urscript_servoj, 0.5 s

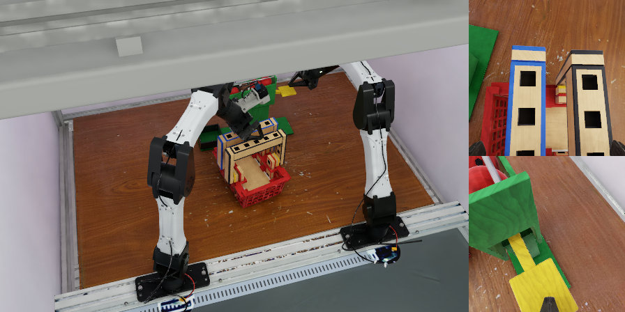R joints 1 126 125 -64 -39 -52, 510 -211 203, 34 62 -71, 87 -49 -1, 0. L joints -35 101 102 -61 29 34, 299 -4 246, 7 -65 -76, -98 -20 9, 89. Camera -598 311 1164, 65 -19 -74, -27 -96 1
servoj([0.0090, 2.2007, 2.1851, -1.1172, -0.6859, -0.9110]) # right
rq_move(255) # right
servoj([-0.6076, 1.7627, 1.7718, -1.0694, 0.5117, 0.5895]) # left
rq_move(4) # left

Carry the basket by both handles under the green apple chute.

servoj([-0.5676, 1.8217, 1.8195, -1.1604, 0.6296, 0.5917]) # left
rq_move(1) # left
